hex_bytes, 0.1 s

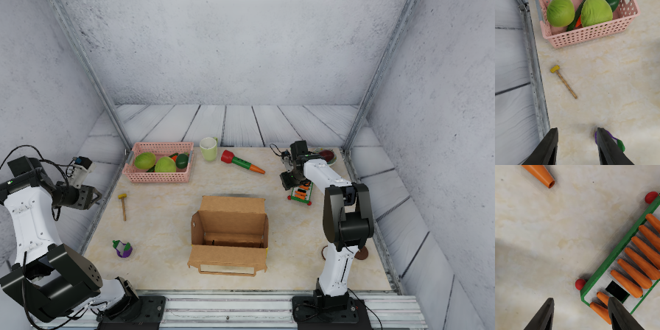R 181 772 584, -9 92 38, 94 -5 34, 52. L -495 626 422, 9 82 57, 98 5 -22, 39. Camera 875, 0 75 66, 100 -1 0

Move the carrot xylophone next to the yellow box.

7FB82E8297C582286C55B7EB7CB8968407D5792906
